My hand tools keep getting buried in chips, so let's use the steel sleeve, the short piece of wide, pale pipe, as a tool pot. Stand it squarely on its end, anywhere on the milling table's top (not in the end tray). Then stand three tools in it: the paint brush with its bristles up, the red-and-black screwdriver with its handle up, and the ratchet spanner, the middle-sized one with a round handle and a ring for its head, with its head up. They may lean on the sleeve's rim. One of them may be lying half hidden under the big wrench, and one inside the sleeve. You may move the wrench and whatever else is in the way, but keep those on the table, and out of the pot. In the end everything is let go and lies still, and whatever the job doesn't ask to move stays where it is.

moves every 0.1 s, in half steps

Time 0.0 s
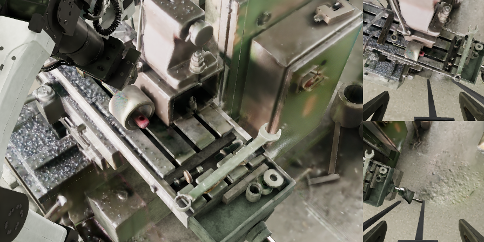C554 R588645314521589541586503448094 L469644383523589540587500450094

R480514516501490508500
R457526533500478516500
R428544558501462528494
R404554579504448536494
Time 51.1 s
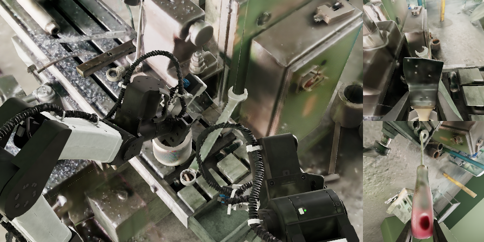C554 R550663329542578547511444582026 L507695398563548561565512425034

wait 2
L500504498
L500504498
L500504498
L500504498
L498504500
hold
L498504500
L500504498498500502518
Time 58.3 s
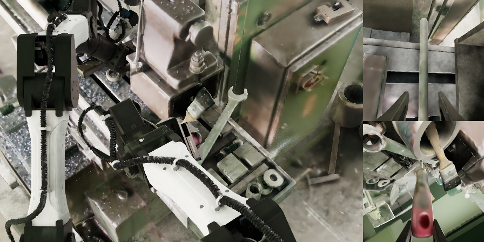C554 R508684374550559563465447577026 L469718454559575529564478426040

R487514510499494510490 L498506498
R487510508499494510490 L498504498
R489506505501494508490 L498504498
R490504501500496504490
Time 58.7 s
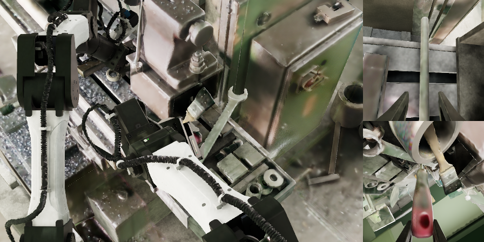C554 R508686375548560564466446577026 L469718454558576529564478427040

R492500501
R494494501
R494494501
R494494499
R494494501
R494494501
R494494501
R494494501
R496494500
R501480494
R509468489
R520442478
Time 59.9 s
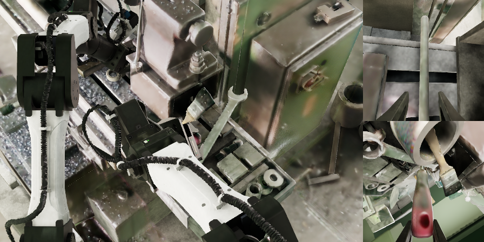C554 R508686375547561564466446577026 L469719454558576528564478427040

R531418468
R541390453
R550378442
R540378439499500494490
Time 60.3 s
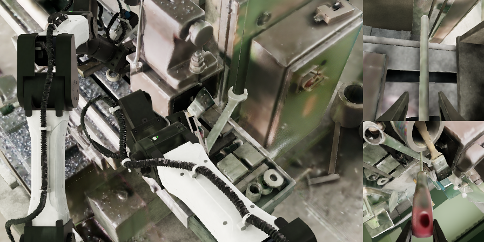C554 R509673370541563566467443575026 L469719454558576528564478427040

R525382439497498490490
R502398447492496487490
R488416451490494485490
R482452466490498483490
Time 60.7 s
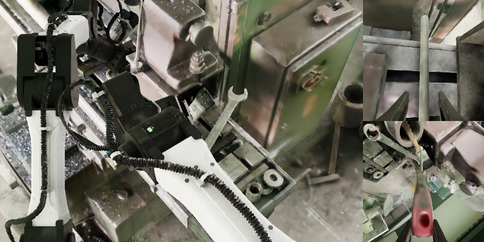C554 R502655365533563570463440571026 L469719454558576528564478427040

R480492480490504481490
R498540498488510479490
R517568512490514479490
R542568515492514479490
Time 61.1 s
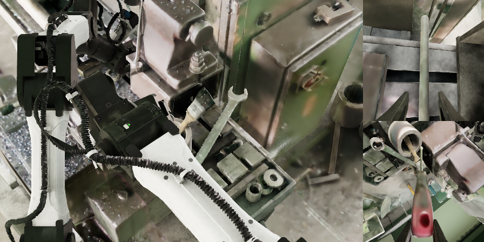C554 R495657364532565569460444572026 L469719454558576528564478427040

R548562517496514482490
R547552521500514486490
R545542521502512486490
R540528518502510486490
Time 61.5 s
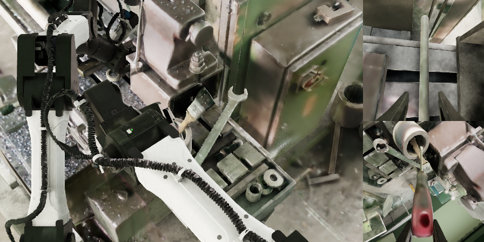C554 R497664365534566567460445574026 L469719454558576528564478427040

R536518512500510486490
R535512510500510486490
R537512508500510486490
R539512508500510484490
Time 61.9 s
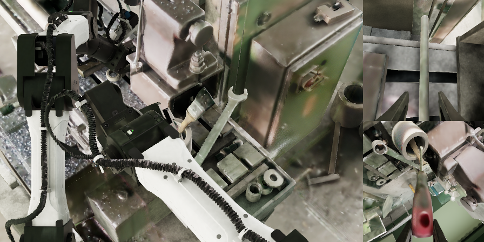C554 R497664366533566568461444573026 L469719454558576528564478427040

R539512506500510484490
R535512504500510484490
R527508503500508486490
R518504502501506488490
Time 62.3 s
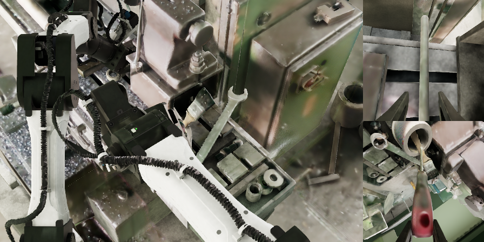C554 R500666367538564567461446574026 L469719454558576528564478427040

R514500498501504492490
R510500497
R506500497
hold
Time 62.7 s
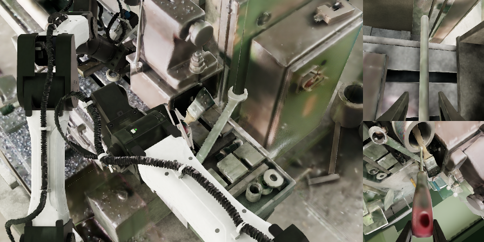C554 R501666367541563566460447575026 L469719454558576528564478427040

hold
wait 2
R500516500
R498532500
R498546502
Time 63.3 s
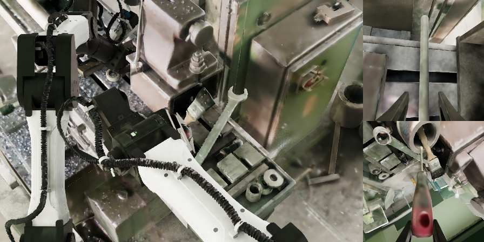C554 R502670366542564565459449576026 L469719454558576528564478427040

R495546507
R494540517505498509490
R496540521505498511490
R501542524502498516490
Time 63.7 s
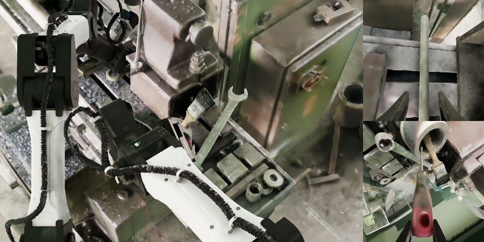C554 R503677368542563566461447575026 L469719454558576528564478427040

R501542524498496518490
R498532516498496516490
R498530516496494517490
R498528516496494517490
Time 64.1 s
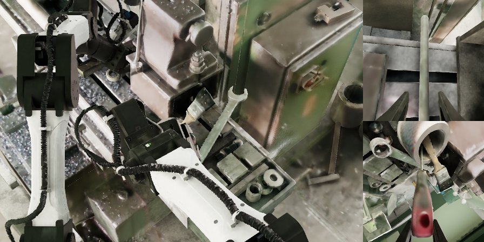C554 R505681370538565566464445575026 L469719454558576528564478427040

R500526516494494519490
R497520512496494515490
R497520508495494513490
R495520509495492513490
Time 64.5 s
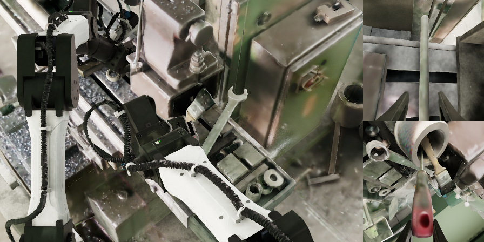C554 R506683372535567565467444576026 L469719454558576528564478427040

R497520510496494515490
R499520510494494515490
R499520508496494515490
R496518504495494511490
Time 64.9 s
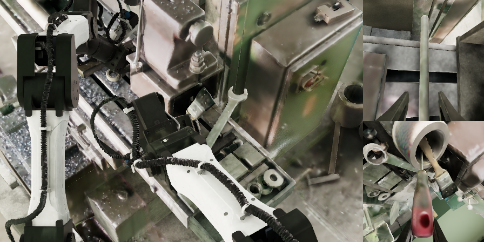C554 R507684374531569565469442576026 L469719454558576528564478427040

R494514501495494509490
R494510499495494507490
R494510499494494505490
R492508497496496504490
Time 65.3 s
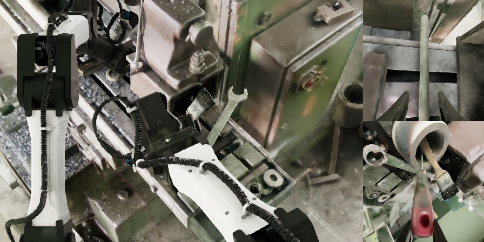C554 R508685375530570565469443576026 L469719454558576528564478427040

R494508497496496504490
R494508497496496504490
R494506499496496504490
R496502498
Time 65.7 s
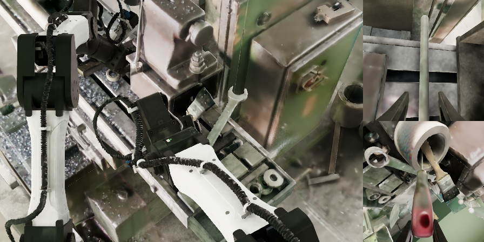C554 R507686374529571565469443576026 L469719454558576528564478427040

R496502498
R496502498
R496502498
R496502498
R496502498
R496502498
R496502498
R496502498
R496502498
R496502498 L504502502500500500484
R496502498 L506506503500500500484
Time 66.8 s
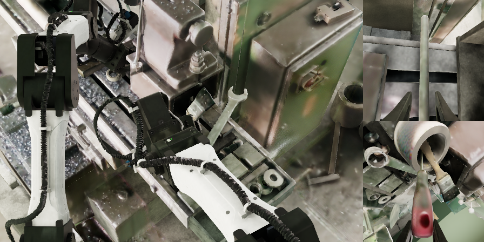C554 R507686374529571565469443576026 L469719454558576528564478427028

R498502498500500500518 L506506503500500500469
R498502498500500500518 L506506503500500500476
R498500498500500500515 L504506504500500500488
R504496502 L504506504500500500488
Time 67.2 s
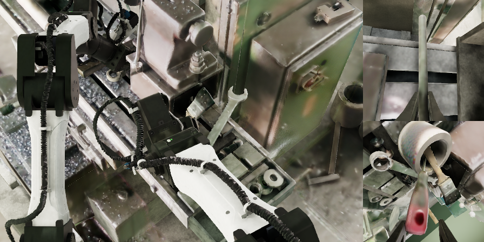C554 R506687374526573563469444577043 L469719454558576529565478427013

R506494503 L504506504500502500488
R506492503 L504506504
R503480492 L494490505
R500468482 L482476504
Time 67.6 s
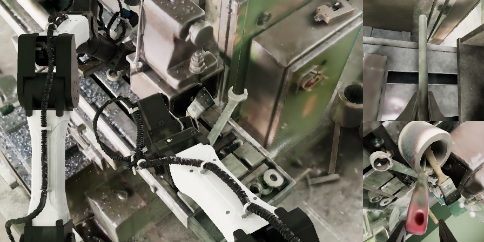C554 R506687374526573563468445577043 L469719455559576529565478427013

R504442461504508502500 L466452504500500502490
R504418441507514507500 L448428504
R528394426515534526500 L428408484504496518490
R553386418521552542500 L408390468510492531490
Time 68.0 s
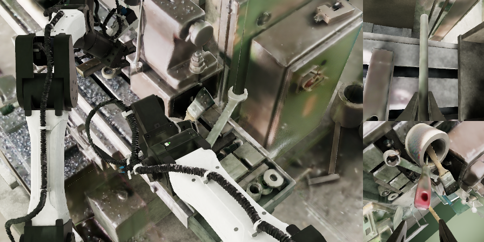C554 R506678366525574563476442578043 L465717454555579526566478428012

R585402414520568552500 L390376438512488549490
R599426410517574559500 L384350420515484563490
R615448415513578561500 L380340415520484572490
R615458417511578563500 L376346417523484576490
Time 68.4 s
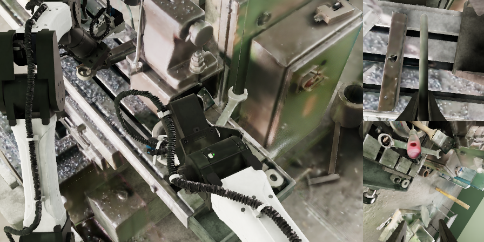C554 R522666354528574561519434572043 L451705441530591529574498432012

R614462421511578561500 L381358411523490578490
R612466425513580559500 L386368400519494582490
R603478432512576553500 L407372388521510582490
R592486437511570547500 L422368380523522584490
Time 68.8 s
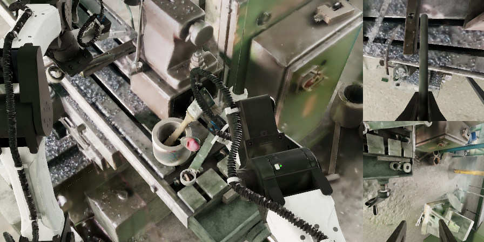C554 R542660345532578554561439551043 L438692425497594534569527433012

R567492450508556537500 L458368380525544580490
R548494460507544529500 L483370387527560576490
R521494473506526519500 L505382401526570568490
R506492483506516513500 L516396408523574564490
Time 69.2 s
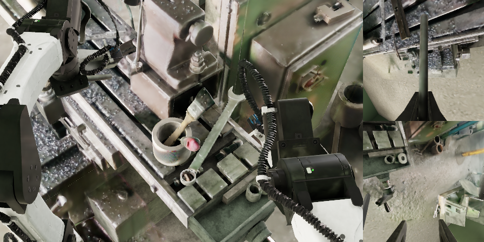C554 R551660340534581548577446535043 L441679405483588544533547418012

R499490488505508509500 L531410420521578560490
R499490490505506508500 L542420425521578558490
R499488492505504508500 L557430433518578556490
R499488492507504505500 L564438439518576554490
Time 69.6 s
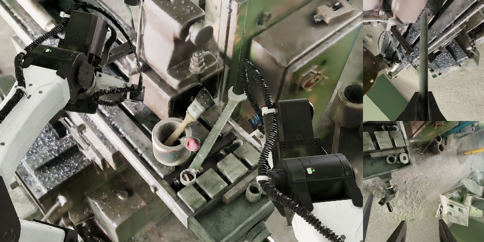C554 R550660339533581548578448534043 L454672394488582556482554418012

R501488494507504505500 L575446451520574552490
R500490496504502504500 L582454461522572552490
L580462477521564546490
L576464492523556542490
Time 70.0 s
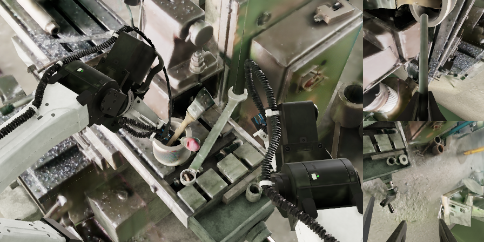C554 R550659338532581549580449532043 L473671386499579561438548438012

L549466507524540532490
L536464518525528523490
L513452525528512513490
L499446526529502505490
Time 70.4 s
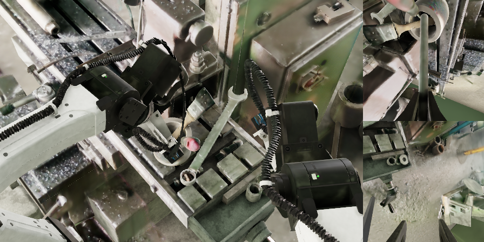C554 R550659338532581549580449532043 L481673384501579561422539451012

L489444527526496501490
L487446526526494499490
L487446526526494499490
L487446526526494497490
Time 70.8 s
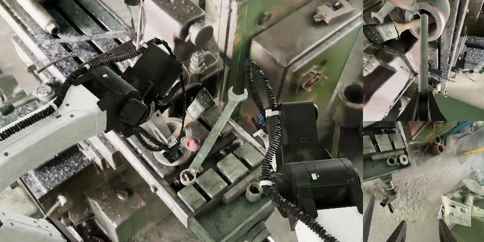C554 R550659338532581549580449532043 L481673385501578563421539452012

L488450521524494497490
L490454515520494496490
L491464509514494496490
L495478507508496497490
